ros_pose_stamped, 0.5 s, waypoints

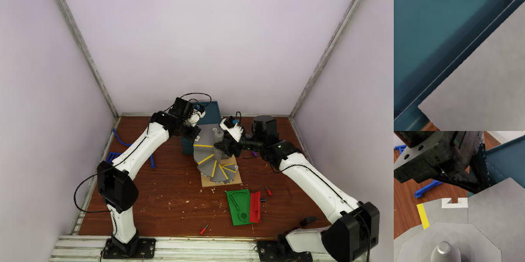R 337 -49 288, 41 81 -42, 89 -45 0, 54. L 419 56 234, 47 -38 -79, -63 -77 0, 0. Camera -110 35 874, 64 1 -77, 2 -100 0
right_pose: {position: {x: 0.3369, y: -0.0494, z: 0.2878}, orientation: {x: -0.716, y: -0.442, z: -0.460, w: 0.284}}
right_gripper: {position: 0.0542}
left_pose: {position: {x: 0.4189, y: 0.0562, z: 0.2339}, orientation: {x: 0.892, y: -0.319, z: 0.303, w: 0.106}}
left_gripper: {position: 0.0000}

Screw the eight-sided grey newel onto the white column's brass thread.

right_pose: {position: {x: 0.3376, y: -0.0511, z: 0.2839}, orientation: {x: -0.723, y: -0.437, z: -0.456, w: 0.281}}
right_gripper: {position: 0.0543}
left_pose: {position: {x: 0.4189, y: 0.0562, z: 0.2339}, orientation: {x: 0.892, y: -0.319, z: 0.303, w: 0.105}}
